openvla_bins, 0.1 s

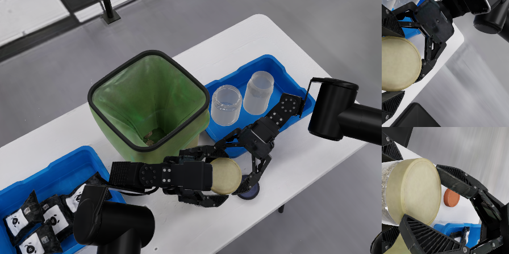R 68 130 868, -62 74 27, -72 -67 17, 84. L 77 111 814, 75 10 66, -2 99 -13, 84. Camera 953, 0 -48 -88

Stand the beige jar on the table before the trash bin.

128 128 128 128 128 128 103 128 128 128 128 128 128 100
